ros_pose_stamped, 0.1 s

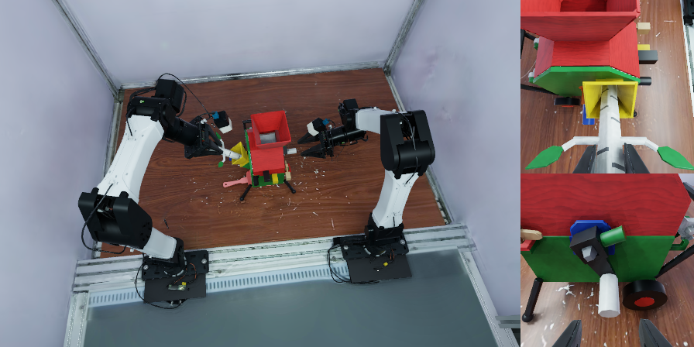R 320 -128 95, -4 94 -34, 100 5 0, 42. L 257 138 236, 3 -64 -77, -100 -5 0, 19. Camera -199 45 936, 46 -2 -89, -9 -100 -2
right_pose: {position: {x: 0.3198, y: -0.1278, z: 0.0952}, orientation: {x: -0.566, y: -0.590, z: -0.396, w: 0.418}}
right_gripper: {position: 0.0416}
left_pose: {position: {x: 0.2565, y: 0.1380, z: 0.2365}, orientation: {x: 0.680, y: -0.649, z: 0.247, w: 0.235}}
left_gripper: {position: 0.0192}

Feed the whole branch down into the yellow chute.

right_pose: {position: {x: 0.3198, y: -0.1278, z: 0.0955}, orientation: {x: -0.565, y: -0.590, z: -0.397, w: 0.418}}
right_gripper: {position: 0.0419}
left_pose: {position: {x: 0.2546, y: 0.1346, z: 0.2301}, orientation: {x: 0.680, y: -0.648, z: 0.251, w: 0.232}}
left_gripper: {position: 0.0065}
